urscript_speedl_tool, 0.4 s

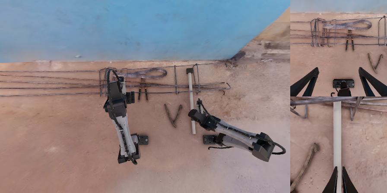R 378 999 139, 7 87 49, 100 -8 -1, 13. L -129 755 206, -1 89 45, 100 0 1, 93. Camera 1076, 0 97 25, 100 0 0

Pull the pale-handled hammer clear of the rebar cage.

speedl(in_tool([0.155, -0.001, 0.097, 0.10, 0.04, 0.04]), a=5) # right
rq_move(130) # right
speedl(in_tool([0.000, 0.000, 0.000, 0.00, 0.00, 0.00]), a=5) # left
rq_move(0) # left
